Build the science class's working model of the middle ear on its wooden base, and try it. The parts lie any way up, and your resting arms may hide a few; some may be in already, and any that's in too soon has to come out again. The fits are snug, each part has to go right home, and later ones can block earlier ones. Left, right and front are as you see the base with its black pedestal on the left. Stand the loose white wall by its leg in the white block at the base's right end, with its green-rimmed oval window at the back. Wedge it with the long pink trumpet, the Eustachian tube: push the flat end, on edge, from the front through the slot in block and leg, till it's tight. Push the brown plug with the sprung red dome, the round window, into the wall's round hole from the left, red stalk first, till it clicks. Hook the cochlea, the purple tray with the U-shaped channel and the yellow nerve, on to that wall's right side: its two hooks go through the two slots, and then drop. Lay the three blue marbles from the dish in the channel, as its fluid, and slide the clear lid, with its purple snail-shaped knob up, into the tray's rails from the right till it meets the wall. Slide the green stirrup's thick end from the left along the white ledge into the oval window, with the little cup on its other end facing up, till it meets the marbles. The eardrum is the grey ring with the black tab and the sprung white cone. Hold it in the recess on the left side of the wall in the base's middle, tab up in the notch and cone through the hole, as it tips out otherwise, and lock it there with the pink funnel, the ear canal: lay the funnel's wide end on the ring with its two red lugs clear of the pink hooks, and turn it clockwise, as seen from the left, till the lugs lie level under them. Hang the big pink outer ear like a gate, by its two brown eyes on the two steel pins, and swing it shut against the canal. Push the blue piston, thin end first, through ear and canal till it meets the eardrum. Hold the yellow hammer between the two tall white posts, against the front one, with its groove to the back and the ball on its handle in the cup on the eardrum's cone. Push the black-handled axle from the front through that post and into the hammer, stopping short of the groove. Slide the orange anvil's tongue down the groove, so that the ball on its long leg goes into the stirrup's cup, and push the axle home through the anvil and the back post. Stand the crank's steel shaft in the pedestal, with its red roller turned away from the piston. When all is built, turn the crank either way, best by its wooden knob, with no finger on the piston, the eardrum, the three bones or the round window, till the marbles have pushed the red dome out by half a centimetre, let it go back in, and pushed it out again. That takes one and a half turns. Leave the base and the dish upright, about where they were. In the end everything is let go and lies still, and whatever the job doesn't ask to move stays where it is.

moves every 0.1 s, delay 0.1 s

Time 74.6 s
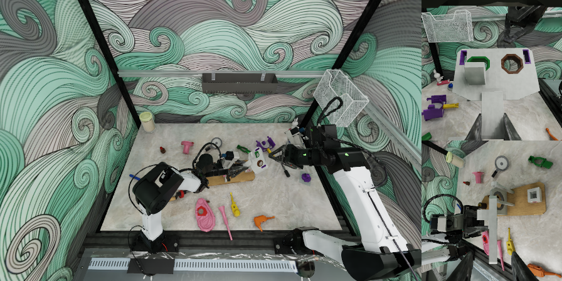C550 R559640348437565543575566509044 L540663352599494511512501401024

R500500503
R499499502
R500498502
R500498502
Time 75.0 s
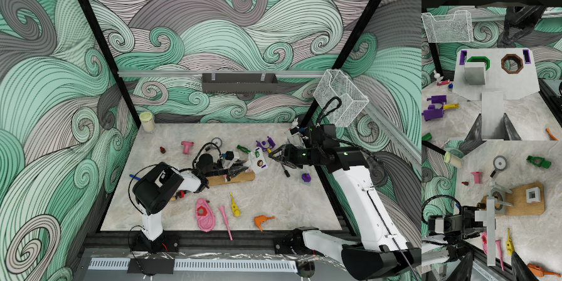C550 R559641348438565543575565509044 L540663352599494511512501401024

R500498502
hold
hold
hold
hold
